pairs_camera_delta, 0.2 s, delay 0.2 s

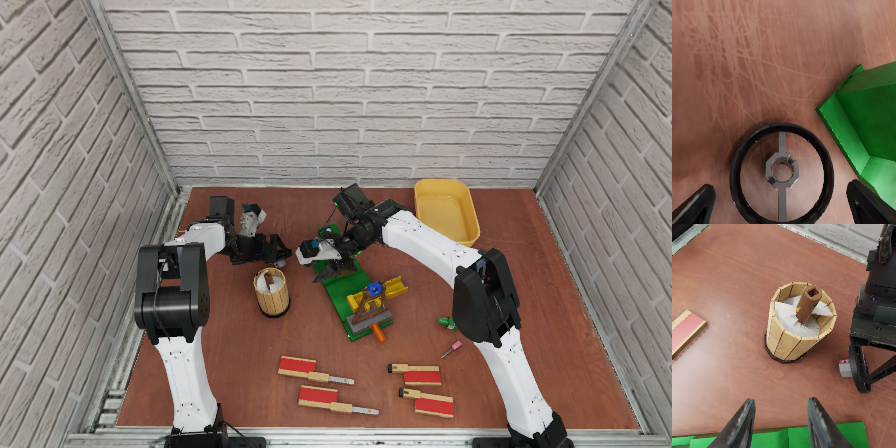R -52 109 902, -72 56 40, -38 -81 45, 41. L -174 79 1028, 51 23 83, 86 -12 -50, 92. Camera 901, 0 -63 -77

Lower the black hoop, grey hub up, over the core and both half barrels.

R: position x=+0 y=+0 z=+0 rotation rx=+0.0 ry=-0.1 rz=+0.0 grip=+1 | L: position x=+8 y=+7 z=+15 rotation rx=-0.2 ry=+0.1 rz=-0.4 grip=+1
